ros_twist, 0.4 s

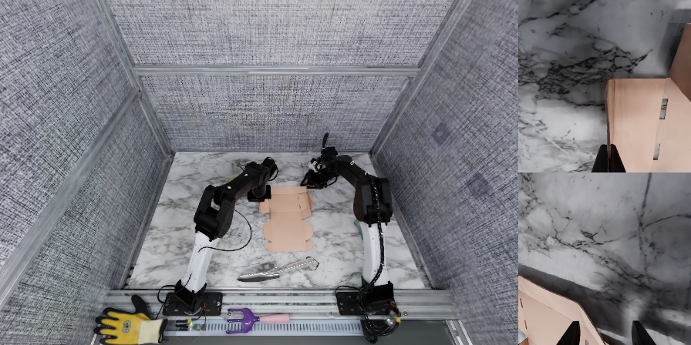R 495 -157 29, 15 53 -83, 4 -85 -53, 39. L 406 71 35, 13 0 -99, 3 -100 1, 2. Camera -124 72 881, 64 0 -77, 0 -100 0

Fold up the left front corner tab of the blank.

right_twist: {linear: {x: -0.002, y: 0.040, z: 0.001}, angular: {x: -0.04, y: 0.00, z: 0.01}}
right_gripper: {position: 0.040}
left_twist: {linear: {x: 0.002, y: 0.000, z: 0.001}, angular: {x: 0.00, y: 0.00, z: 0.00}}
left_gripper: {position: 0.000}
